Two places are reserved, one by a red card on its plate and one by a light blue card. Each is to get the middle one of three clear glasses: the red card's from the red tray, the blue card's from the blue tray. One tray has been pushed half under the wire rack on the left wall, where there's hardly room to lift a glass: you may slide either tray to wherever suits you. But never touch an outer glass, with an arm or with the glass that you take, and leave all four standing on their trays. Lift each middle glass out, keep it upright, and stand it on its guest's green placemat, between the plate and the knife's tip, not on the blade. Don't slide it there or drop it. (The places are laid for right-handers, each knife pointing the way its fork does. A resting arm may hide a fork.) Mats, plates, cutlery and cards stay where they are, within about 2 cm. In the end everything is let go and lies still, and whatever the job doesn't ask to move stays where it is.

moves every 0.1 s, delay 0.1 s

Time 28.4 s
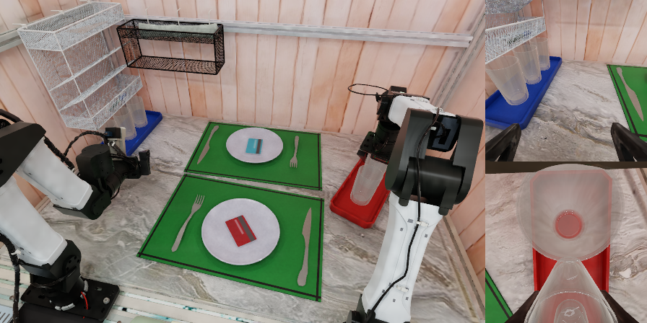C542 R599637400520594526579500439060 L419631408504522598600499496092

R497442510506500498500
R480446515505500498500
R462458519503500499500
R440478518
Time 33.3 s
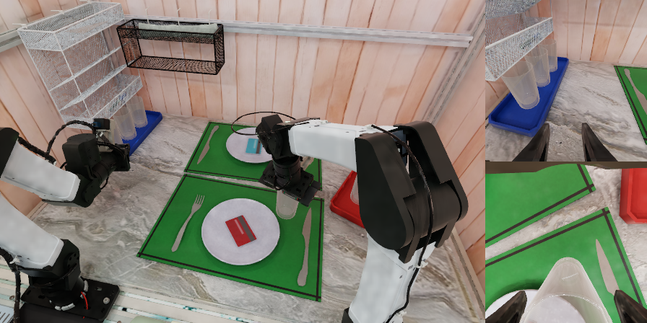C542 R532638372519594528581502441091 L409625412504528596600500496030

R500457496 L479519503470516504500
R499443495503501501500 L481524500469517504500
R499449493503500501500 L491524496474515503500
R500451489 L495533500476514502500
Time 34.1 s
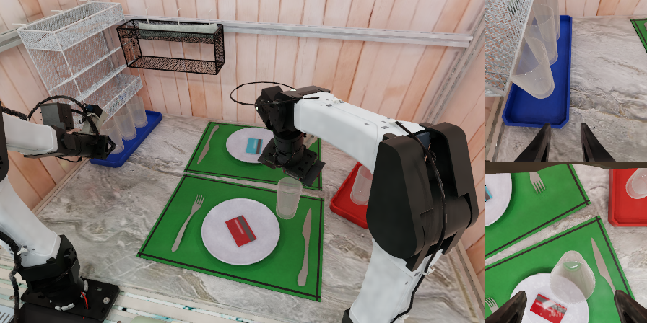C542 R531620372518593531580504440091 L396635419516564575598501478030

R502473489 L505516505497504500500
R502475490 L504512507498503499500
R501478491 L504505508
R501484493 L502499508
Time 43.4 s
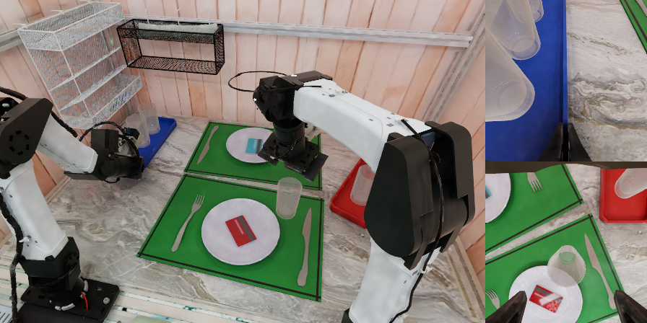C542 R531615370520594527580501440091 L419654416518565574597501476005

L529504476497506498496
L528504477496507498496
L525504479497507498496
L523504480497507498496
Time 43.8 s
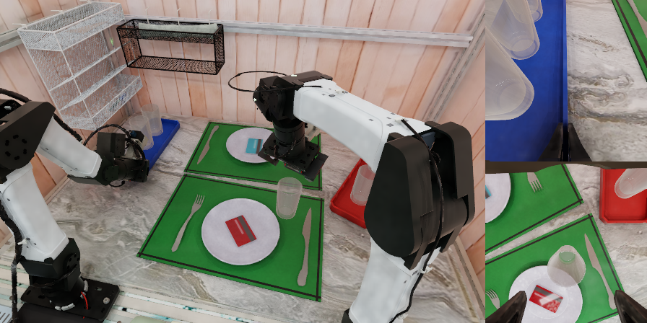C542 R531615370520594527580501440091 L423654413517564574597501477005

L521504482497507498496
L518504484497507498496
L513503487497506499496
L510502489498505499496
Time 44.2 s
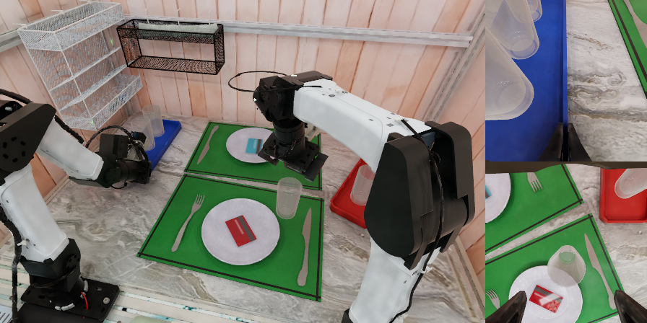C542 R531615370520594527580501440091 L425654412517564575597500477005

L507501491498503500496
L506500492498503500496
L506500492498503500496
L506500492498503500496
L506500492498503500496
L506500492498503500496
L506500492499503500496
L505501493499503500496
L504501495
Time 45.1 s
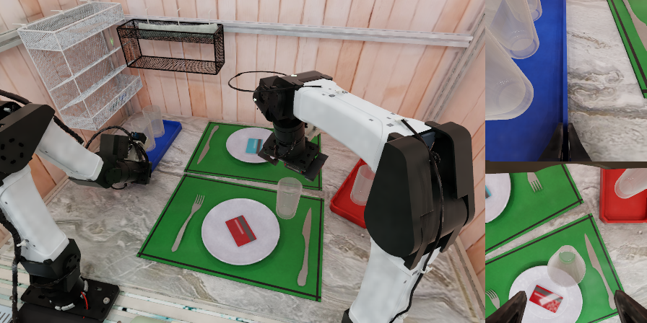C542 R531615370520594527580501440091 L425654411518565574597500477005

L504500497
L503500497
L503500497
L503500498
L503500497
L504500497
L503500497
L503500498
L503500498
L503500498
L503500498500502500526
L503500498500502500526
L503500499500502500519
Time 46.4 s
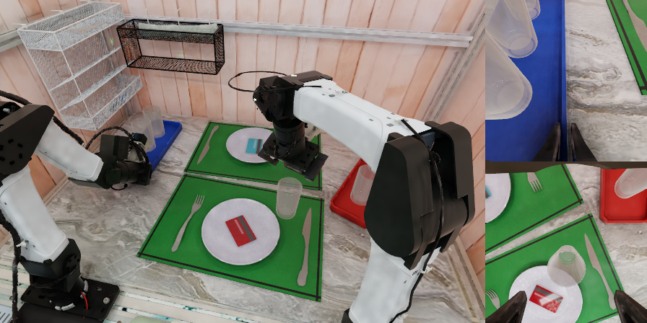C542 R531615370520594527580501440091 L427654410519566573597500474029

L499497502
L498498502
L498498502
L498498502
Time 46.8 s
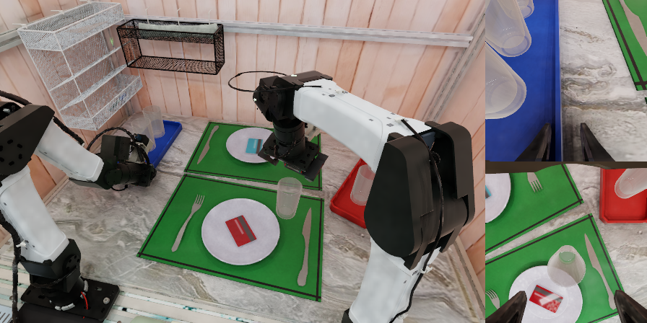C542 R531615370520594527580501440091 L427654409520566572596501473030

L498497502
L498484499502499498500
L498471497504499498500
L499457494504499499500
L499451493502498499500
L502450496497499500500
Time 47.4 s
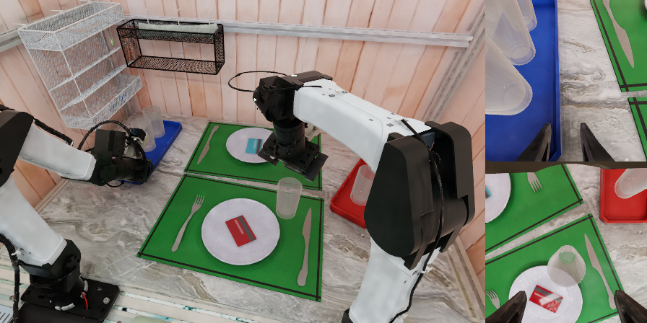C542 R531615370520594527580501440091 L428644406522564574596500472030

L503447504494499501500
L502449518488499503500
L500456525482499505500
L487465532477497506500
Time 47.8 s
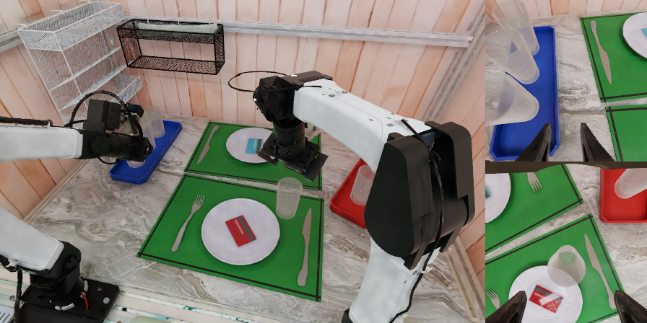C542 R531615370520594527580501440091 L431623412522567571595500470030

L475476533474496507500
L466489527475494507500
L461495522477493506500
L464499518479494505500
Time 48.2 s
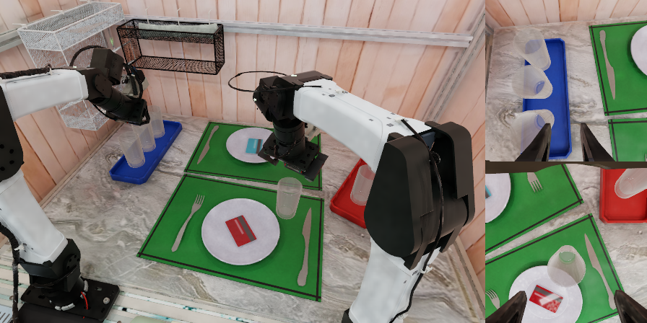C542 R531615370520594527580501440091 L425613426516580557596500473030

L469508519483494504500
L474515519486495503500
L479521516489496502500
L481518516491496502500
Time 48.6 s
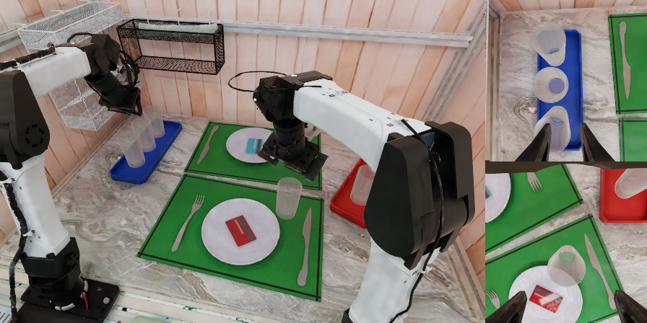C542 R531615370520594527580501440091 L418615432512588545597499477030

L484512514495496502500
L487509513498497501500
L489509511499497501500
L490511512500497501500
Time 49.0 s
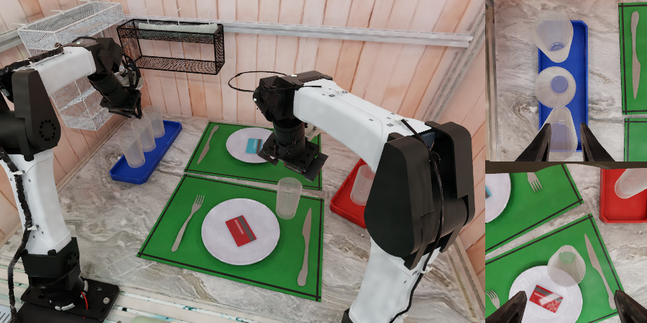C542 R531615370520594527580501440091 L417618434511591541597499478030

L490512513500497501500
L490511513501497501500
L491511515502497501500
L491511515502497501500
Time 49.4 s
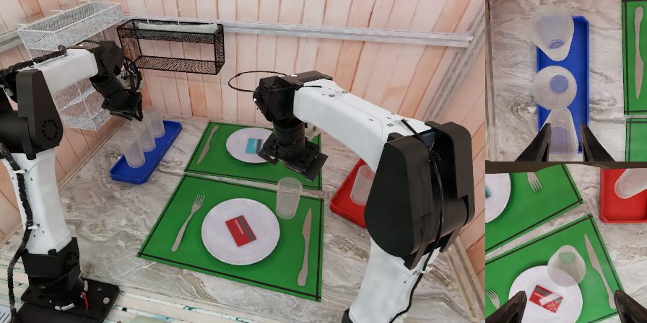C542 R531615370520594527580501440091 L417620435511591540597498478030

L491511514502497501500
L490510512501497501500
L490509511501497501500
L490509510501497501500
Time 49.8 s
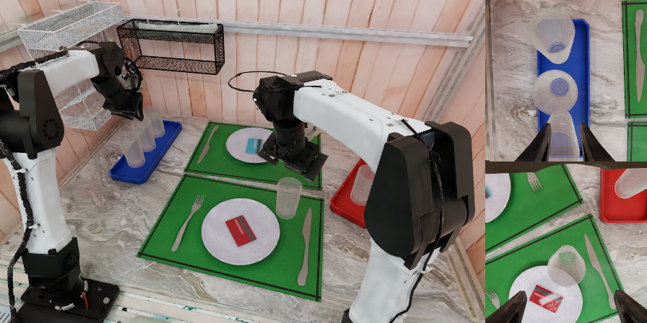C542 R531615370520594527580501440091 L417621435511591541597498478030

L490508510501497501500
L490508509501497501500
L490508509501497501500
L490508509501497501500
L490508509500497501500
L490508508500497501500
L490508508500497501500
L490508508500497501500
L490508508500497501500
L490508508500497501500
L491506508501497501500
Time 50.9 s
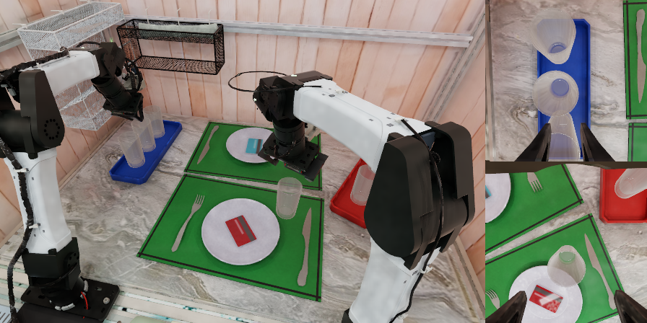C542 R531615370520594527580501440091 L417623436510591540598498478030

L494501507502498501500
L496497506503498501500
L498496504
L498497503
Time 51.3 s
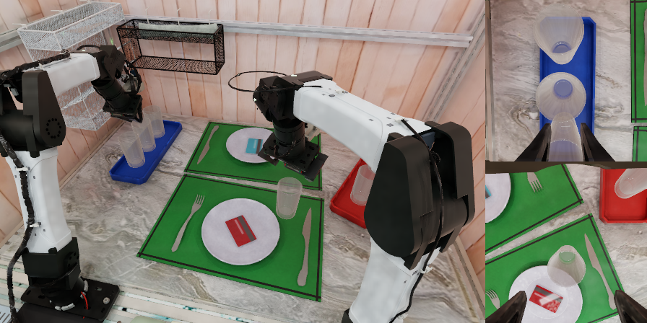C542 R531615370520594527580501440091 L415624437510591540598499479030

L498497502
L498497502
L498498501
L498505505501499501540
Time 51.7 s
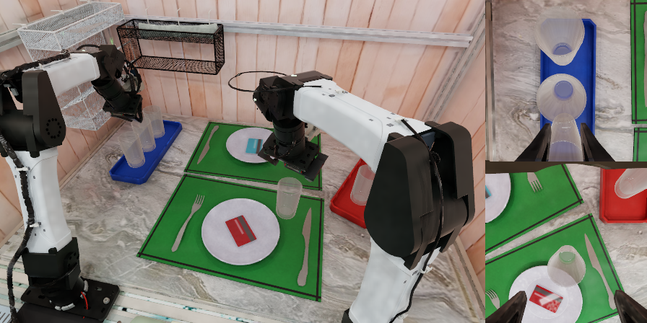C542 R531615370520594527580501440091 L415623437510591541598499479030

L498512509501499501540
L498521512501499501534
L498526513500499501513
L497521510500499501507
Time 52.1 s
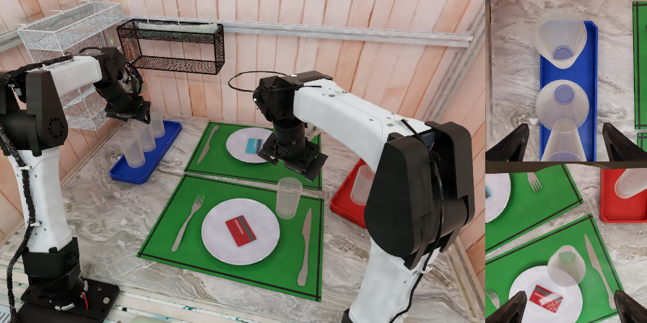C542 R531615370520594527580501440091 L415628440510591541598499479082

L498517509
L498513508
L498513507
L498512505
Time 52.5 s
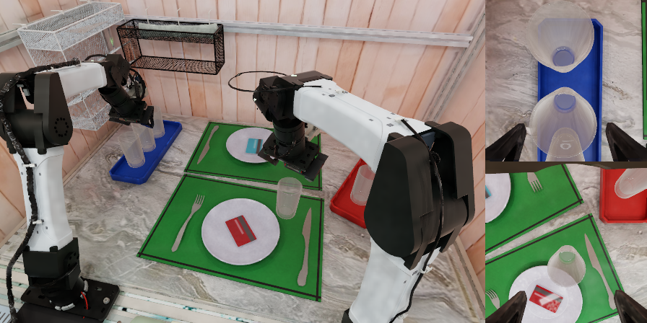C542 R531615370520594527580501440091 L416632443510590542598499479082

L498513504
L498512504
L498512504
L499513504
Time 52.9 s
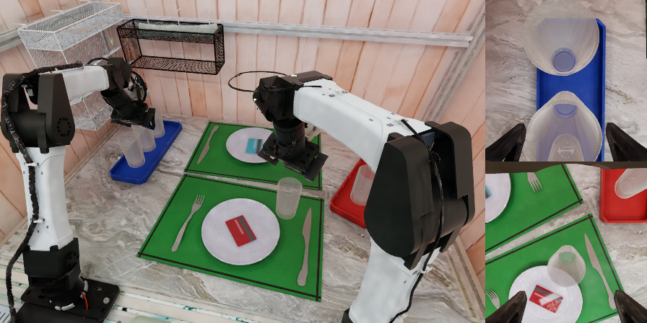C542 R531615370520594527580501440091 L416635444510590542598499479082

L499512503
L499509502
L499506501
L498505500
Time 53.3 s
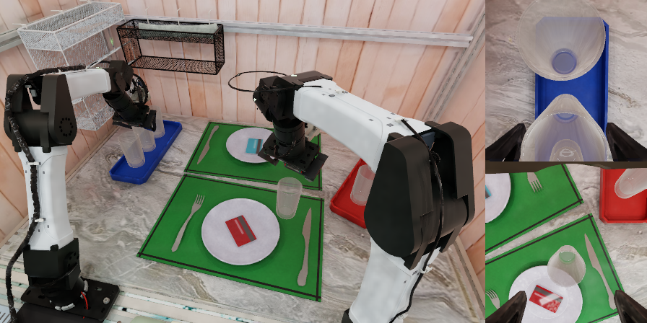C542 R531615370520594527580501440091 L416636445510590542598499479082

L498504500
L499504500
L498504499
L499504499
L499504499
L498505499
L498504499
L499504499
L499505499
L499504499
L499505499500499501495
L498505499499499501495
L499504499499499501490
L498503499500499501490
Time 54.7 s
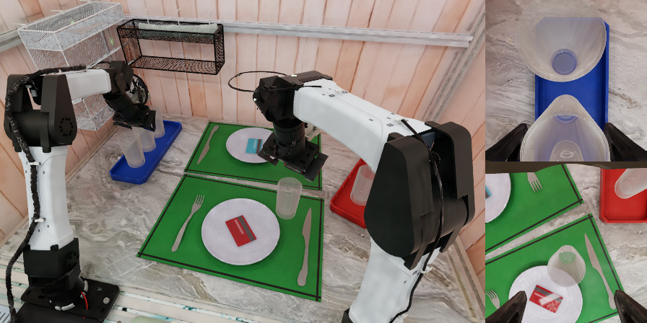C542 R531615370520594527580501440091 L416637445510590542598499479074

L499503499500499501490
L499503499500499501490
L498503499500499501490
L498502499500499501490
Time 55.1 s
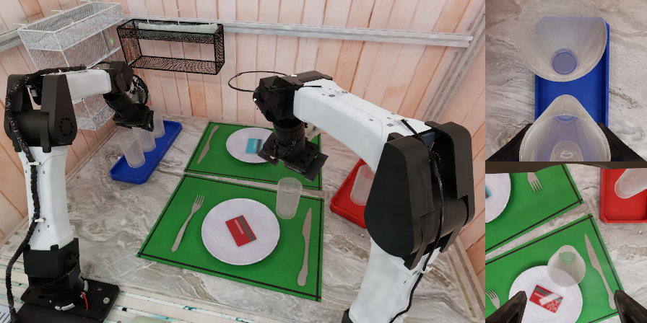C542 R531615370520594527580501440091 L416637445510590542598499479061

L499502499500499501490
L499502499500499501495
L499502499500499501495
L499502499499499501495
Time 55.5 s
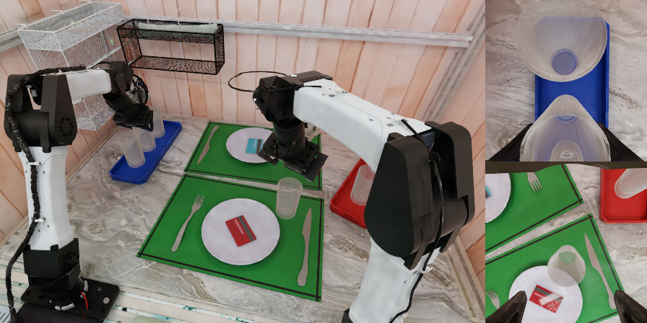C542 R531615370520594527580501440091 L416637445510590542598499479060

L499502499500499501505
L499502499
L499502499
L499502499
L499502499
L499502499
L500502499
L500502499
L499502499
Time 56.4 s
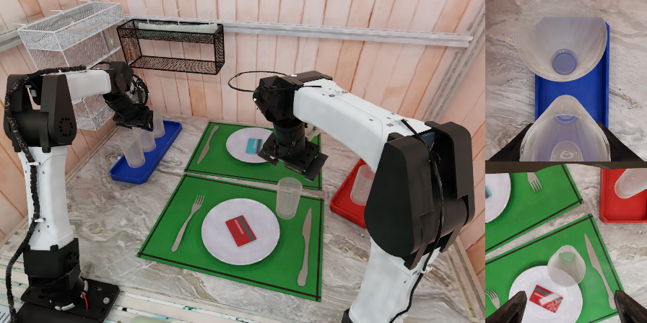C542 R531615370520594527580501440091 L416637445510590542598499479060

L499502499
L499502499
L499502499
L500480501502499500500
L500458504506499500500
L503436503509499500500
L507415503512500499500
L525414500513500498500
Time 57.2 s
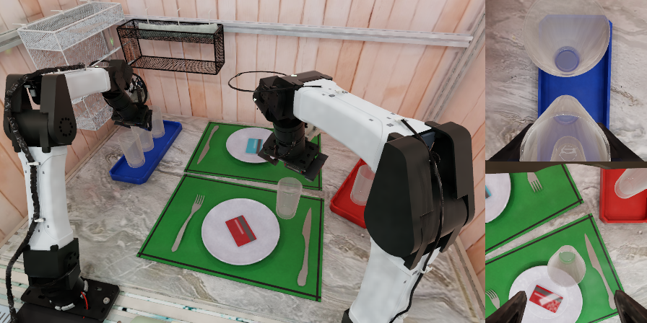C542 R531615370520594527580501440091 L415633445508591542598501481060

L540420493512500497500
L560435485509503497500
L571449481507505496500
L570464483505507496500
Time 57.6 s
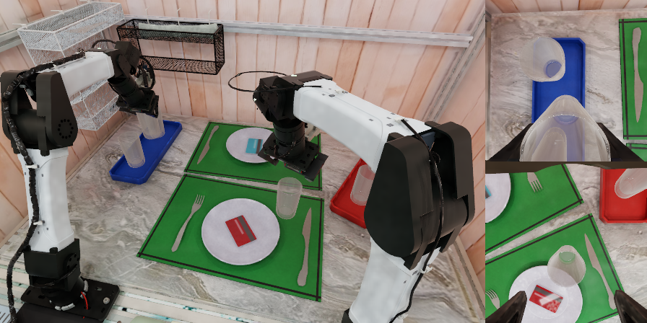C542 R531615370520594527580501440091 L430621441510589545597501477060

L566471485504508497500
L561476489503509497500
L560481492503510498500
L562483493503511498500
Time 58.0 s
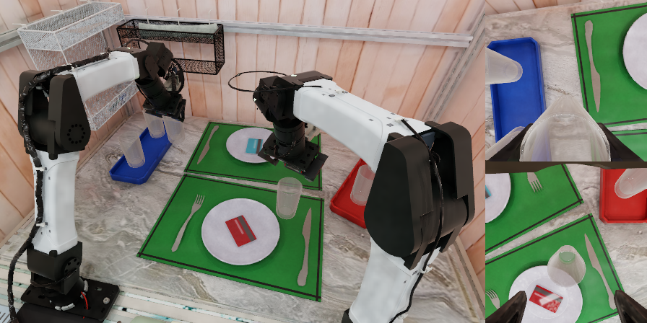C542 R531615370520594527580501440091 L451620436515589542594500465060

L565488490502512498500
L563488488502512498500
L559485489503511497500
L547490493503509497500
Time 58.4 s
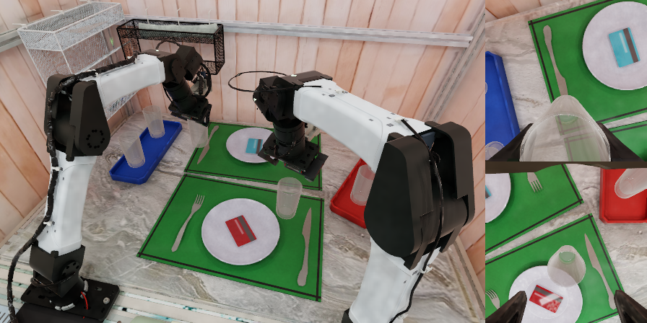C542 R531615370520594527580501440091 L471622431520590538588500452060

L535498497503506497500
L522501501505504496500
L515499505507502494500
L510493507508501493500
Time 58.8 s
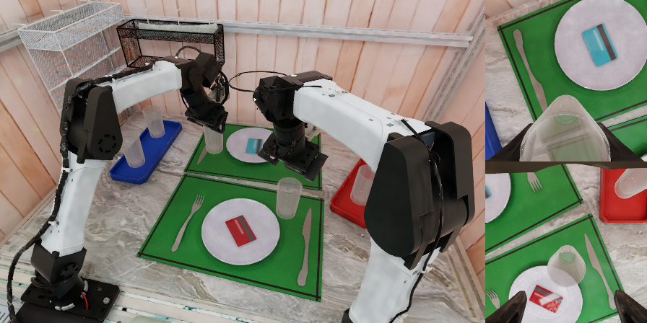C542 R531615370520594527580501440091 L479629428522591535585501447060

L511478508511501492500
L512469511512501491500
L512469512512501491500
L510480510508500493500
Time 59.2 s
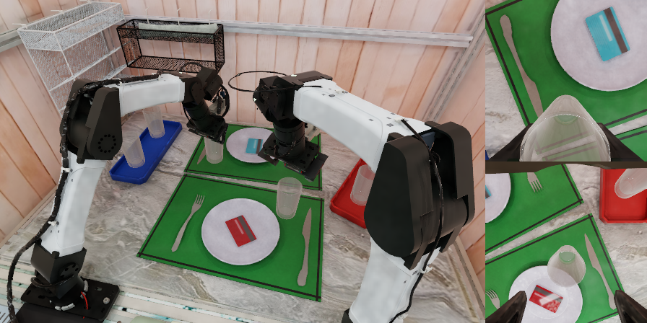C542 R531615370520594527580501440091 L479636428522591535585501447060

L510492508505501495500
L508492505503501497500
L507494503502501497500
L505497501500500498500
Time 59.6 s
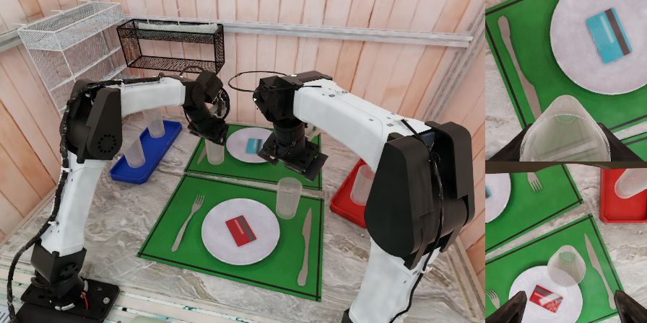C542 R531615370520594527580501440091 L479637428522591536585500447060

L504501500499500499500
L504501499
L504500499
L504500499
L504501499
L503501500
L503500500
L504500499
L504500499
L504500499
L503500500
L504500500
L504501499
L504500499
L504500500499501499532
L503500500499500499532
L504500499499501499520
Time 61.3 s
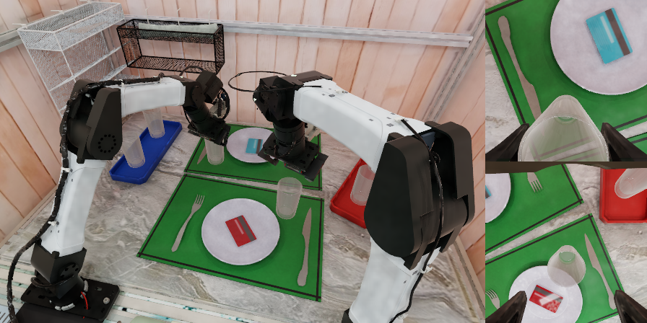C542 R531615370520594527580501440091 L479638428522591536585500447091

L504500499
L504500499
L504500499
L504500499
L504499499
L503491498
L502482498
L500466496
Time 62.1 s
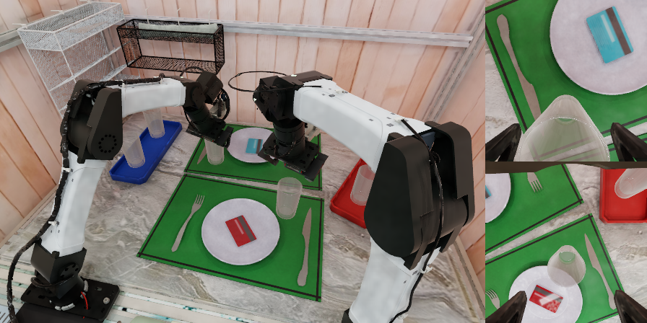C542 R531615370520594527580501440091 L479638428522591535585500447092

L500453495
L498451493499500500500
L497454490
L495461489497500501500
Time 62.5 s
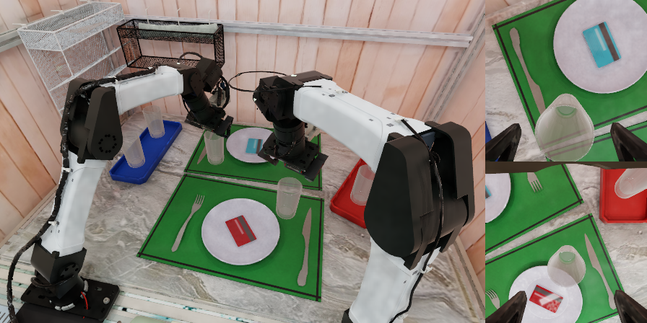C542 R531615370520594527580501440091 L479625429523590537585500447092

L494469488496500502500
L495477488497500501500
L495483489
L496491490
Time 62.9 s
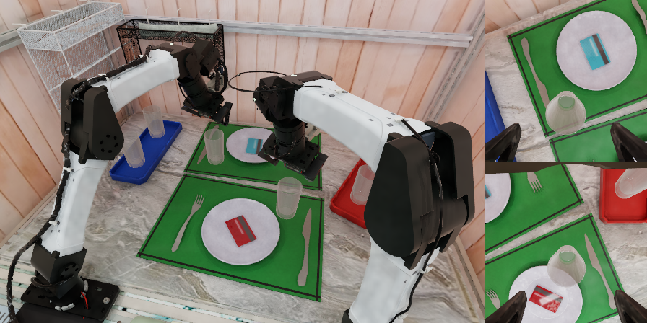C542 R531615370520594527580501440091 L478617427522590537585500447092

L498490493
L500489496
L500490497
L500490498
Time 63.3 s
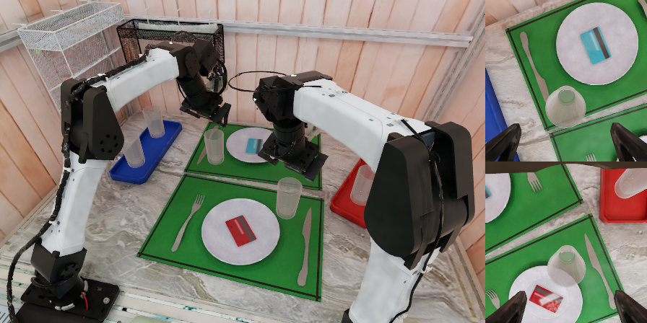C542 R531615370520594527580501440091 L478617426521591535585500447092

L500491498
L501491498
L501491498
L501490498
L501490498
L501491498
L501491498
L501491498
L501491498
L501491498
L501491498
L501491498
L501491498
L501491498
L501492499
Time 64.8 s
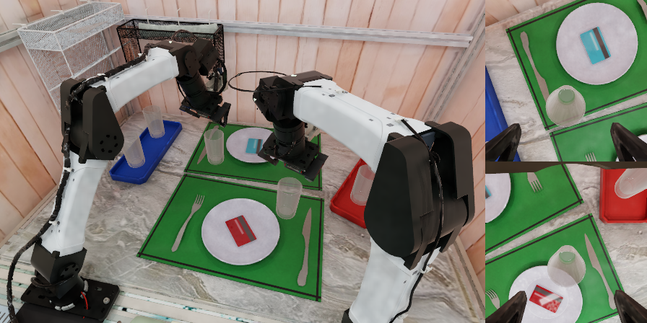C542 R531615370520594527580501440091 L478616426522591536585500447092

L500496498
L500499498
hold
hold
